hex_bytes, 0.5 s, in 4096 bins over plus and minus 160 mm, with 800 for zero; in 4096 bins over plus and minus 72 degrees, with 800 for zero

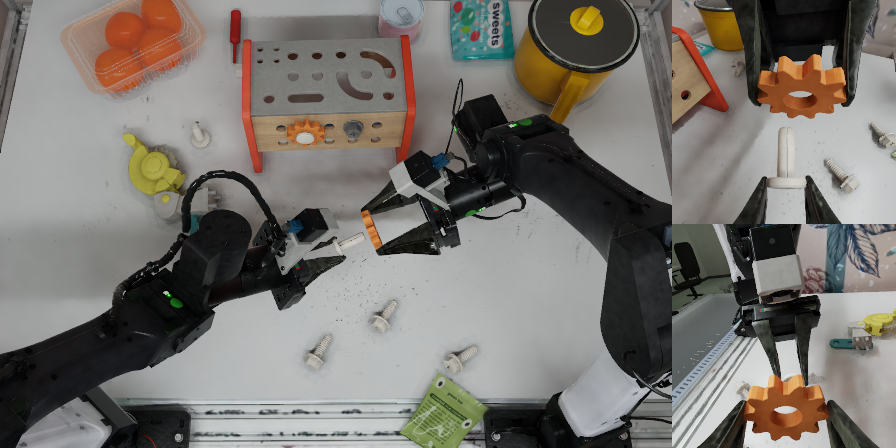R 60 707 239, -91 23 -33, -30 16 94, 56. L 0 746 221, 83 43 34, 40 -4 -92, 25. Camera 876, 1 94 33, 100 -1 0

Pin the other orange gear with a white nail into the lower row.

7FB7FE800800800800D6B81F7E68338008057F5FE8
